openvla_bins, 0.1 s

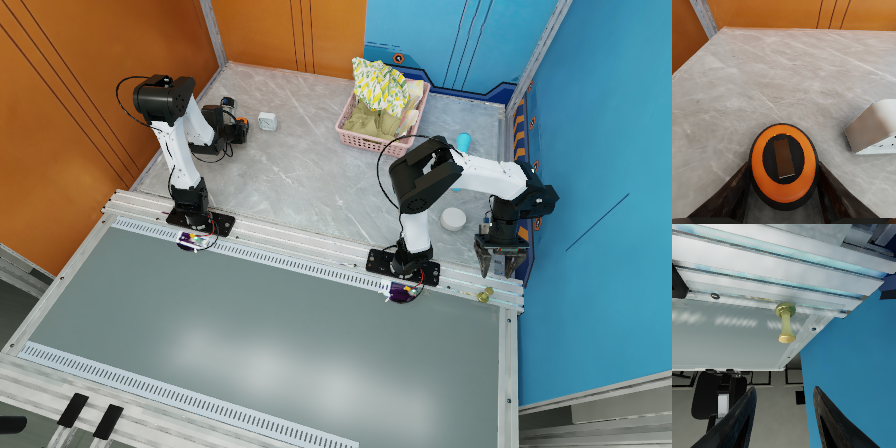R 381 117 842, 1 94 34, 100 1 -4, 52. L -346 -344 1260, 19 -45 87, 98 16 -12, 58. Camera 888, 0 -54 -84

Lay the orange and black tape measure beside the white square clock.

128 130 131 129 127 128 143 128 129 129 127 128 128 50
